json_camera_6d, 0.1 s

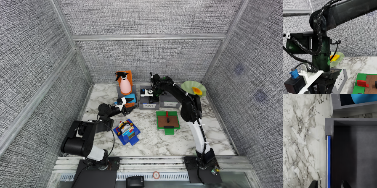R 68 57 937, -41 59 70, 4 -75 66, 26. L -48 56 750, 92 -38 12, 39 83 -41, 50. Camera 856, -2 -66 -75
{"right": {"position": [0.068, 0.057, 0.937], "rotation": [-0.912, -0.293, -0.287, 0.036, -0.754, 0.655], "gripper": 0.026}, "left": {"position": [-0.048, 0.056, 0.750], "rotation": [-0.056, -0.419, -0.906, 0.389, 0.827, -0.407], "gripper": 0.050}}

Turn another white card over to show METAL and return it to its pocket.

{"right": {"position": [0.069, 0.057, 0.938], "rotation": [-0.913, -0.292, -0.284, 0.039, -0.757, 0.652], "gripper": 0.025}, "left": {"position": [-0.048, 0.056, 0.750], "rotation": [-0.055, -0.419, -0.906, 0.388, 0.827, -0.406], "gripper": 0.050}}
